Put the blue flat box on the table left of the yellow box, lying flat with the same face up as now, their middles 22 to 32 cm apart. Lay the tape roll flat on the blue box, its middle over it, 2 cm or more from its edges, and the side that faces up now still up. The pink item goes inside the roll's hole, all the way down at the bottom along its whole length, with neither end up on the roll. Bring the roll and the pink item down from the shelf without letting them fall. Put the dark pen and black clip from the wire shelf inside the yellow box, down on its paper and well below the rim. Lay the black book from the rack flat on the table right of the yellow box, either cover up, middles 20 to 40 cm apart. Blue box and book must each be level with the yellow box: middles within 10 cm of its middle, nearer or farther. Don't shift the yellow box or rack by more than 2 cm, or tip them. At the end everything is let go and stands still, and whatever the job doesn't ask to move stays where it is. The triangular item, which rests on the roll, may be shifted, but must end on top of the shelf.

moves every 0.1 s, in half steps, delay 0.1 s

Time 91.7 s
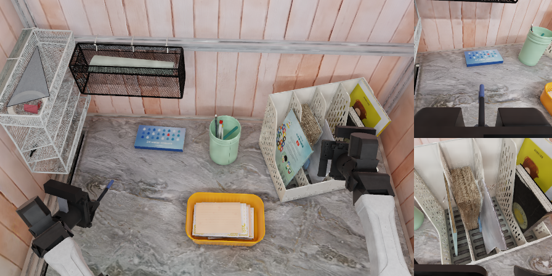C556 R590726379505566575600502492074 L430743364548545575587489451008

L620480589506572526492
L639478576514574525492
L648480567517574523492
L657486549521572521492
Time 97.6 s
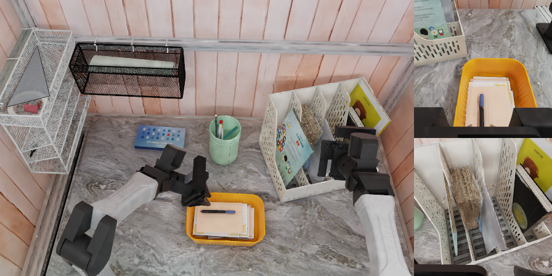C556 R590726379505566575600502492074 L501756367584554496496500400025

L486504497496498504500
L488504501
L490502505
L490502505
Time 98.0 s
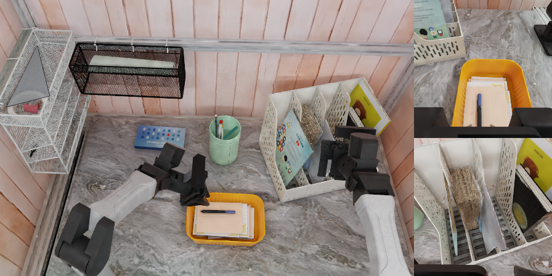C556 R590726379505566575600502492074 L500756366583555495496498400025

L490502505
L490502505
L490502505
L492502502
L496502500
hold
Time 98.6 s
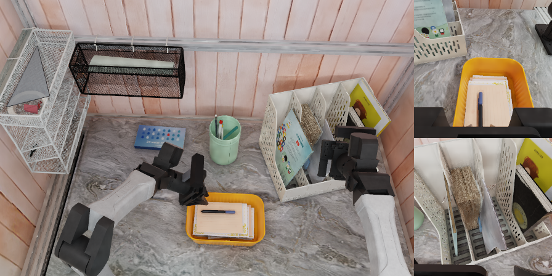C556 R590726379505566575600502492074 L500756367583555496496498400025

L474508504502492506500
L448516509504484508500
L407500526514470507500
L378482539524460505500
